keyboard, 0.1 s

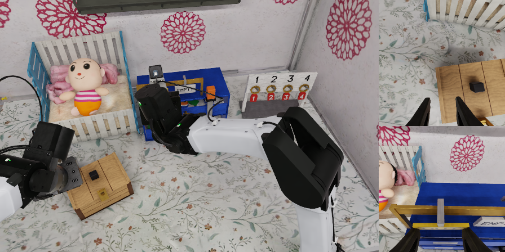R -85 549 583, -17 31 94, 98 -2 18, 57. L -304 611 365, -22 83 50, 91 -1 42, 35. Camera 745, 0 76 66, 100 0 0

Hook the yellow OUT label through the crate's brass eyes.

R> r4 s1 j1 x13
